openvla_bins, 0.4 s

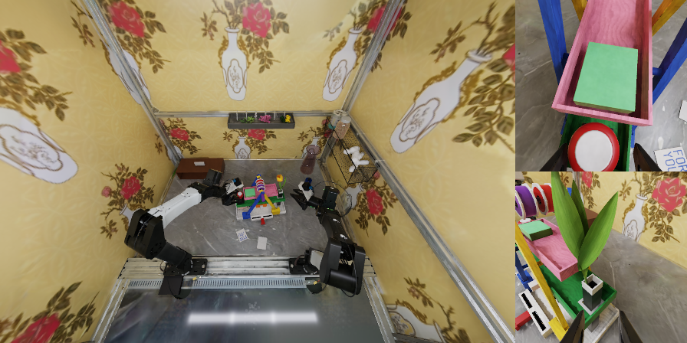R 195 116 817, -75 -31 59, 63 -63 46, 30. L -107 136 836, 72 28 64, 31 69 -65, 55. Camera 893, -1 -65 -76

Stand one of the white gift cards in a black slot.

128 128 128 128 128 128 82 114 120 114 132 129 126 152
